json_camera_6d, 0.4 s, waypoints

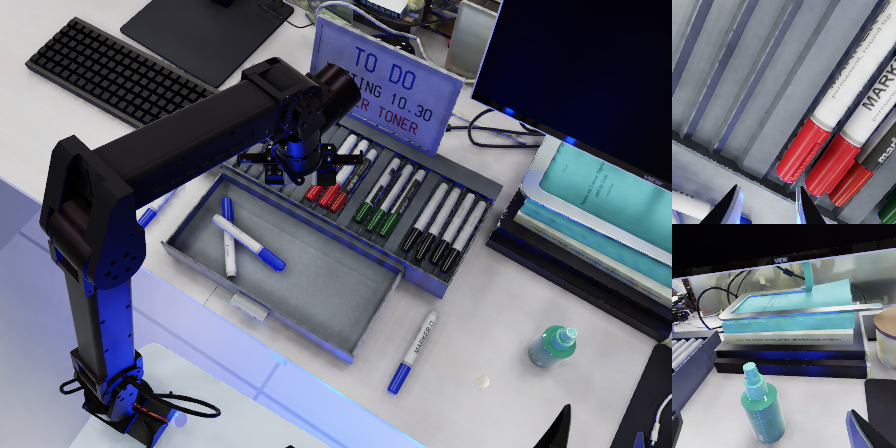R 305 234 667, 30 -82 48, 94 35 2, 88. L -50 -65 875, 0 29 96, 100 1 0, 28. Camera 867, 0 -43 -90
{"right": {"position": [0.305, 0.234, 0.667], "rotation": [0.187, -0.444, -0.876, 0.936, 0.353, 0.021], "gripper": 0.088}, "left": {"position": [-0.050, -0.065, 0.875], "rotation": [0.010, -0.956, 0.292, 1.000, 0.010, 0.001], "gripper": 0.028}}

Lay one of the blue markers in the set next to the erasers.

{"right": {"position": [0.305, 0.234, 0.667], "rotation": [0.187, -0.443, -0.877, 0.936, 0.352, 0.021], "gripper": 0.088}, "left": {"position": [-0.085, -0.027, 0.861], "rotation": [-0.458, -0.875, 0.157, 0.881, -0.425, 0.207], "gripper": 0.029}}
